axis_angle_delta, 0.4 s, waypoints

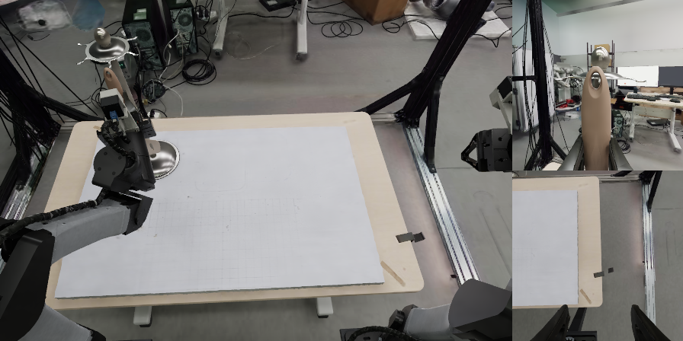R 261 -430 346, 51 -1 -86, -2 -100 -1, 59. L 448 240 335, 91 27 32, 29 -96 -1, 22. Camera -63 -16 810, 56 -3 -83, -5 -100 0

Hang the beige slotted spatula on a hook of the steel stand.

right position: -0.2 -0.1 0.0; rotation: -0.38 0.61 -0.69 0.8; gripper: 6.0
left position: 0.1 -0.2 -0.1; rotation: 0.76 0.25 -0.60 0.8; gripper: 0.0
